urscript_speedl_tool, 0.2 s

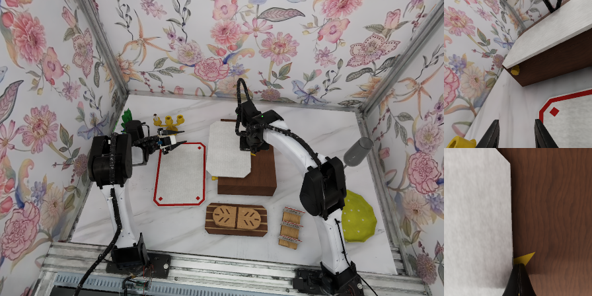R 127 797 522, 3 95 30, 100 -1 -6, 0. L -146 815 579, 94 9 34, 22 60 -77, 35. Camera 899, 1 84 54, 100 -2 0

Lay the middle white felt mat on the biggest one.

speedl(in_tool([0.000, 0.000, 0.000, 0.00, 0.00, 0.00]), a=5) # right
rq_move(255) # right
speedl(in_tool([0.024, 0.008, 0.057, -0.05, 0.20, 0.65]), a=5) # left
rq_move(156) # left
